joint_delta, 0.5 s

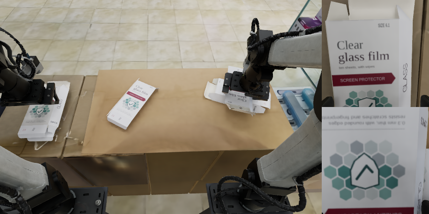R joints -8 93 53 -32 4 9, 329 -298 42, 29 -11 -95, -30 -95 2, 94. L joints 28 89 56 -42 9 26, 289 362 70, 30 -3 -95, 0 -100 3, 93. Camera -82 4 550, 58 -3 -82, -4 -100 2

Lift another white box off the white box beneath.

R501500504514499501501 L500484516500500500501
